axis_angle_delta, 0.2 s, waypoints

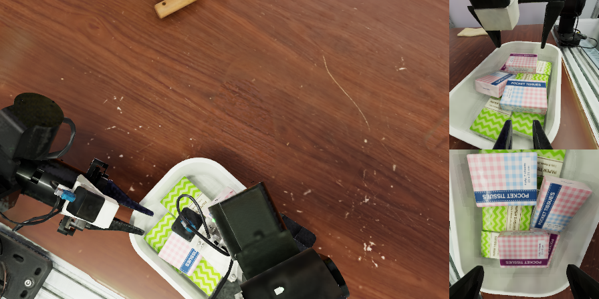R 169 -43 100, 2 10 -99, 100 -7 1, 88. L 147 118 79, 8 -95 -31, -100 -6 -6, 20. Camera 161 -7 774, 18 10 -98, 49 -87 0

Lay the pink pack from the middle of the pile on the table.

right position: 0.0 -0.1 -2.6; rotation: 0.33 0.94 -0.09 0.5; gripper: 8.7
left position: -0.2 0.5 -1.5; rotation: 0.69 0.55 0.46 4.3; gripper: 2.0
